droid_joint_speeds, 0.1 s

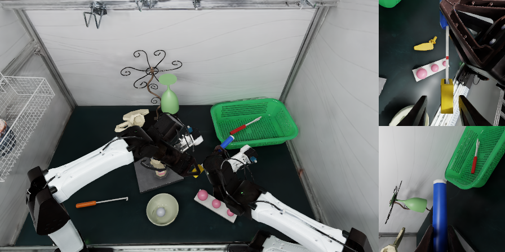R joints 49 56 40 -11 49 82, 286 -173 248, 95 -7 -30, -29 -48 -83, 18. L joints -51 99 95 -51 27 -14, 221 -79 234, -4 -67 -74, -69 -52 51, 46. Camera -140 -65 878, 65 0 -76, -1 -100 0

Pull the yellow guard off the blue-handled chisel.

[0.00, 0.00, 0.00, 0.00, 0.00, 0.00, 1.00, -0.03, 0.01, -0.03, 0.03, -0.03, -0.02, 0.51]
